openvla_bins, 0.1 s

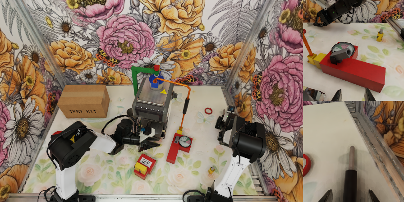R 434 109 1010, 29 -32 90, 94 24 -22, 44. L 26 207 852, 97 17 18, -2 77 -64, 30. Camera 883, -1 -64 -77

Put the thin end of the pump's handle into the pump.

129 127 131 128 128 128 117 128 128 128 128 128 128 80
